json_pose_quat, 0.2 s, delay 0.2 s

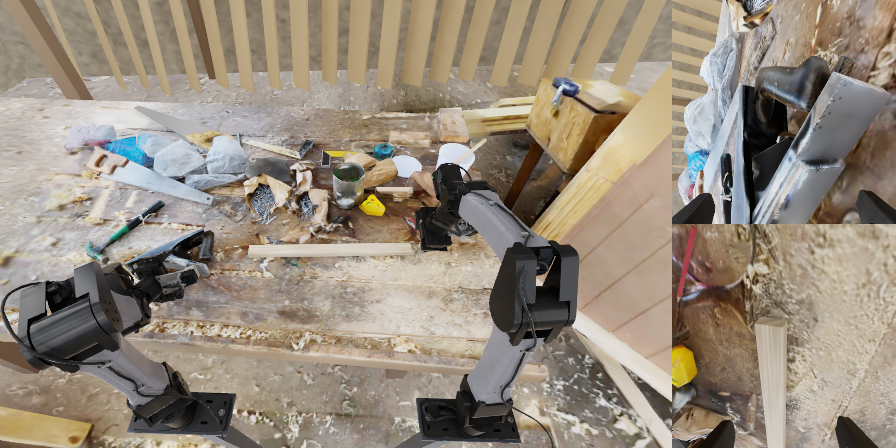R 403 -245 131, 27 14 -95, -96 -7 -28, 63. L 338 423 61, 89 -16 -42, -45 -28 -85, 85. Camera -125 -8 817, 64 0 -77, 2 -100 2
{"right": {"position": [0.403, -0.245, 0.131], "rotation": [0.143, -0.731, 0.665, -0.053], "gripper": 0.063}, "left": {"position": [0.338, 0.423, 0.061], "rotation": [0.264, -0.649, 0.537, -0.469], "gripper": 0.085}}

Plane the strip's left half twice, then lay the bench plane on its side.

{"right": {"gripper": 0.064}, "left": {"position": [0.305, 0.433, 0.098], "rotation": [0.259, -0.683, 0.521, -0.442]}}
